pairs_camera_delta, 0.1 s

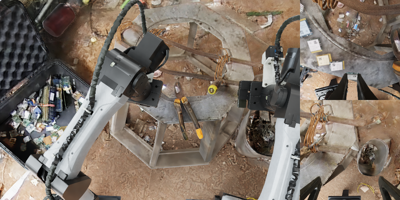R 276 -15 753, 2 -9 100, 100 6 -1, 93. L -12 -8 780, 15 19 97, 95 22 -19, 17. Camera 1096, 0 -39 -92

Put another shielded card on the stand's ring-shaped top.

R: position x=+0 y=+0 z=+0 | L: position x=+0 y=+0 z=+0 grip=-2
